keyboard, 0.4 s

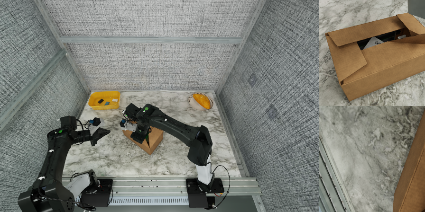R -116 682 317, -31 95 -10, 34 21 92, 0. L -279 659 353, 76 47 45, 50 0 -86, 0. Camera 873, 0 78 63, 100 0 0

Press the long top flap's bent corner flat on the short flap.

R> d6 f23 w11 i1 q4 j2
